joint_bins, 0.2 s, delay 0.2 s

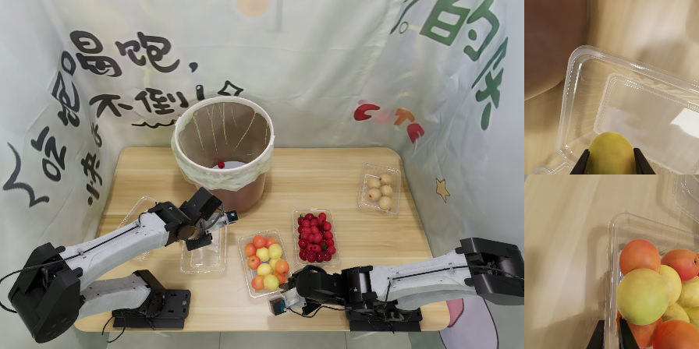R joints 88 63 16 -2 10 -31, 38 -45 37, 19 62 -76, 86 26 44, 13. L joints -40 65 35 -43 -12 33, 193 191 66, 35 -3 -94, -89 -32 -33, 33. Camera -152 21 898, 54 0 -84, 1 -100 1

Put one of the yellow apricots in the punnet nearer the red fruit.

128 128 128 128 128 128 26 128 131 123 137 128 127 82
